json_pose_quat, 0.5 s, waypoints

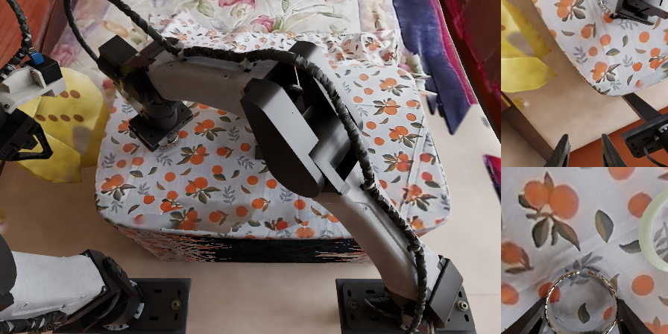R 330 207 20, 19 21 -96, 76 -65 1, 65. L 210 351 163, 13 -9 -99, -50 -86 1, 32. Camera -34 23 565, 47 0 -88, 0 -100 0
{"right": {"position": [0.330, 0.207, 0.020], "rotation": [0.055, -0.900, -0.412, -0.133], "gripper": 0.065}, "left": {"position": [0.210, 0.351, 0.163], "rotation": [0.026, 0.962, -0.260, 0.076], "gripper": 0.032}}

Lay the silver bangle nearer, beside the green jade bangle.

{"right": {"position": [0.330, 0.207, 0.034], "rotation": [0.052, -0.902, -0.408, -0.130], "gripper": 0.075}, "left": {"rotation": [0.025, 0.963, -0.255, 0.076], "gripper": 0.031}}
